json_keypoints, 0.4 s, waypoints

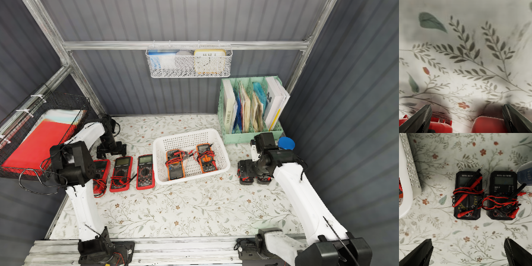R 263 -291 148, 32 -1 -95, 0 -100 1, 85. L 423 399 20, -9 15 -99, 24 -96 -16, 84. Camera -52 -58 798, 63 -1 -77, -2 -100 0
{"right": {"points": [224.4, -290.1, 261.8, 262.7, -238.1, 147.8, 262.9, -343.6, 148.5]}, "left": {"points": [433.8, 381.7, 138.7, 436.0, 349.2, 12.0, 410.9, 449.1, 28.9]}}

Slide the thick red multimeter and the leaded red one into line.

{"right": {"points": [224.4, -290.0, 261.7, 262.7, -237.4, 147.6, 262.9, -344.2, 148.4]}, "left": {"points": [405.7, 379.7, 145.4, 395.2, 345.0, 19.5, 371.5, 445.6, 37.5]}}
